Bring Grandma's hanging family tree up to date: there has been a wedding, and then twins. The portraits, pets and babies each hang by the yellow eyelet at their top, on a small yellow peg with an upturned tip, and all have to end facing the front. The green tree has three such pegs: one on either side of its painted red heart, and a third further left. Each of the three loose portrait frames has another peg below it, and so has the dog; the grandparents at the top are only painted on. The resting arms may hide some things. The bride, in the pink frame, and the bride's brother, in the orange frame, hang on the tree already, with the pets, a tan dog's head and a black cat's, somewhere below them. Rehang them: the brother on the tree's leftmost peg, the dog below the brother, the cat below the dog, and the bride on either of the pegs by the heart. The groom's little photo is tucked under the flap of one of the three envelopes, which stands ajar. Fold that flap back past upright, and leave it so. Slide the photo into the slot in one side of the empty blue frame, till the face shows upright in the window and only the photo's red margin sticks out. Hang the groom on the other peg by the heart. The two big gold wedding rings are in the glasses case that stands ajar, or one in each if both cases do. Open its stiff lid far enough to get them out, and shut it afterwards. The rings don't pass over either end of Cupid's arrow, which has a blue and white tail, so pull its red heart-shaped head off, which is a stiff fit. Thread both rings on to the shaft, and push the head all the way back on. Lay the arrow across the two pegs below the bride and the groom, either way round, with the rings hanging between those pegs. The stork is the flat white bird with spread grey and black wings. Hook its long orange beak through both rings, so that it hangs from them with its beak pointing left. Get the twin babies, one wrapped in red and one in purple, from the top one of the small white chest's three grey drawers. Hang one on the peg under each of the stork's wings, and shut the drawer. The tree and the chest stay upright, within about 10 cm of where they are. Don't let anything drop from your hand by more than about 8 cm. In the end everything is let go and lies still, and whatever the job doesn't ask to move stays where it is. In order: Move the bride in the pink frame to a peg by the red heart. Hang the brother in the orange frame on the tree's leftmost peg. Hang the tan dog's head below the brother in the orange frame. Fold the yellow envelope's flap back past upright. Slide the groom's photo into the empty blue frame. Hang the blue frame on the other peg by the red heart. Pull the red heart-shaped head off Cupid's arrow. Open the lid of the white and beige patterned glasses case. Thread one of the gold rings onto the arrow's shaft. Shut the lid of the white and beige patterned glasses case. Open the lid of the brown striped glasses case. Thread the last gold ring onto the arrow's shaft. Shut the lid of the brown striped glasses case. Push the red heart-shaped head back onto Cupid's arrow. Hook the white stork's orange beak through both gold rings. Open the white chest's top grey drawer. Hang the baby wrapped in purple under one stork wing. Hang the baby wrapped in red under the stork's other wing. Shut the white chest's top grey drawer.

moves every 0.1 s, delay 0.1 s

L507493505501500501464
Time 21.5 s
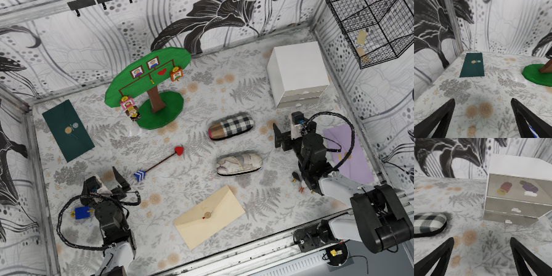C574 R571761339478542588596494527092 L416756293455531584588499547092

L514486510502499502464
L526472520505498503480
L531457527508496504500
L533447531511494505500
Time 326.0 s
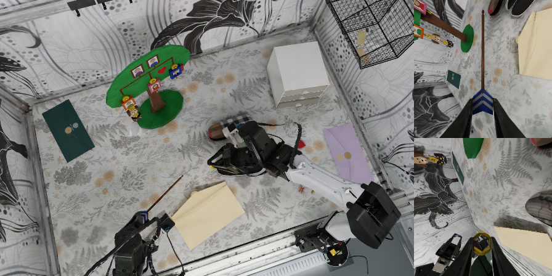C574 R506744298418557494557581486031 L456733259498571570558558443031

R472467498489493527490
R475469495492494524490
R479470494495495521490
R483473492498496516490
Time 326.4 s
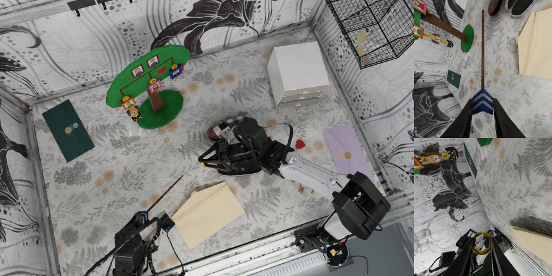C574 R498740299408536486539589474031 L456733259498571570558558443031

R485477491500496512490
R487481488501496509490
R488485488502496507490
R489487490502497506490
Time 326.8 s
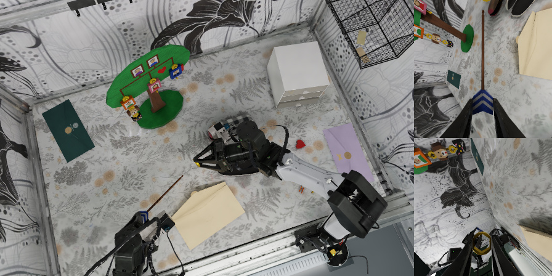C574 R494737297406529484532590472031 L456733259498571570558558443031

R490488492502498506490
R492488495502498506490
R494488497503499506490
R496489498503499505490
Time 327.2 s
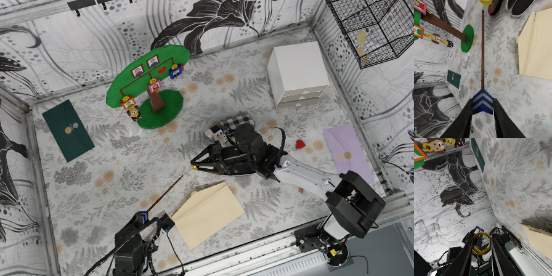C574 R492736295405528483532590472031 L456733259498571570558558443031

R496489498503499505490
R497490497503498505490
R497490497503498505490
R497489497503498505490
R497490497503498505490
R497490497503498505490
R497490497503498505490
R497490497503498505490
R497490497503498505490
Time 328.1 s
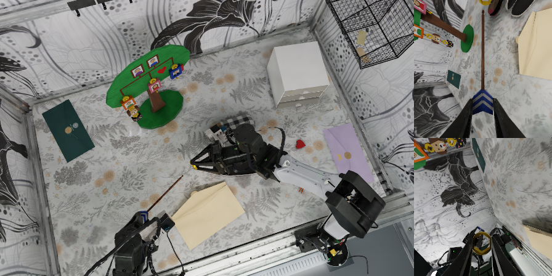C574 R492736296405527483531591472031 L456733259498571570558558443031

R497491497502498504490
R498493496502498503490
R498493496502498503490
R498493496502498503490
R498493497501498503490
R498493497502498503490
R498493497502498503490
R498493497502498503490
R498493497502498503490
R498493497502498503490
R498494497501498503490
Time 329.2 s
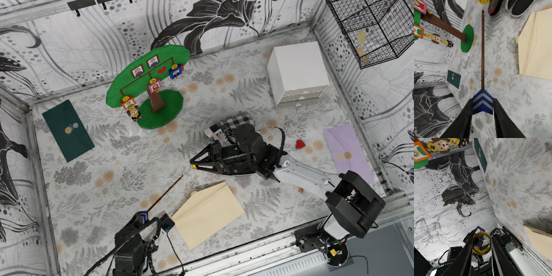C574 R492735296405526483530592473031 L456733259498571570558558443031

R498494497501499503490
R499496498
R500497499
hold
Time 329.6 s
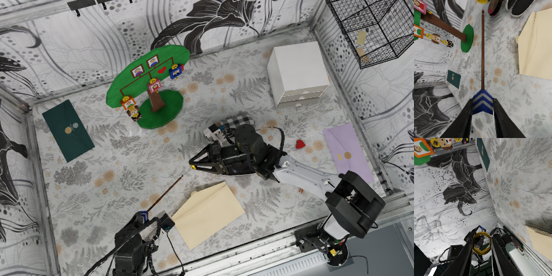C574 R491734295404524483528593474031 L456733259498571570558558443031

hold
hold
R497501495
R493501492
R491501491
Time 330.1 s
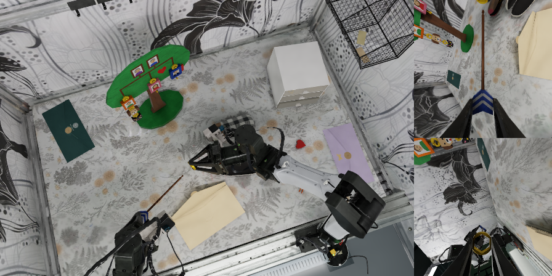C574 R491734295404524483528593474031 L456733259498571570558558443031

R492502495
R493503499500502499490
R494503500
R493503499
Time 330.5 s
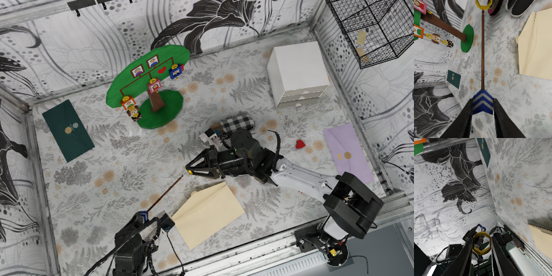C574 R489734291405523481528593475031 L456733259498571570558558443031

R492502499
R492501500
R494500502
R496498504
